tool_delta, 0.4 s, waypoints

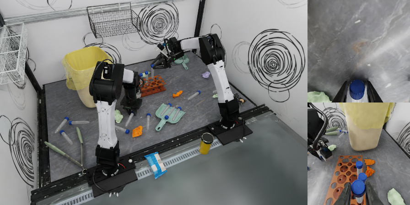R -1 649 992, -88 29 -37, -38 2 92, 20. L -118 778 727, 0 100 1, 96 0 -28, 27. Camera 792, 0 69 72, 100 0 0

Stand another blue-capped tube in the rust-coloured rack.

R464505511501499505486 L501500493500500500478
